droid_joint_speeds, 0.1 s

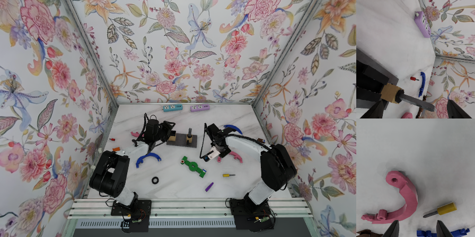R joints 30 96 65 -56 17 -91, 285 -193 69, 19 -23 -96, 85 53 4, 40. L joints -19 91 47 16 21 -78, 401 102 147, 67 -61 -43, 30 -31 90, 68. Camera -128 70 892, 63 -1 -77, -1 -100 0

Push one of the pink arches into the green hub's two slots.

[-0.04, 0.00, -0.13, 0.14, 0.03, -0.25, 0.58, 0.00, 0.00, 0.00, 0.00, 0.00, 0.00, 0.28]
